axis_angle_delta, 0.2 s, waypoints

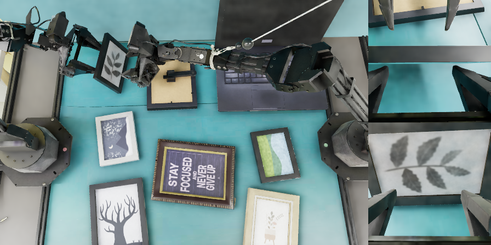R 262 208 67, 15 84 -52, 98 -18 -1, 65. L 272 284 79, -15 -87 -48, -99 17 1, 65. Camera -161 32 830, 29 0 -96, -2 -100 0

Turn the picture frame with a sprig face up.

right position: -0.3 -1.8 -2.4; rotation: -0.99 0.10 0.12 5.5
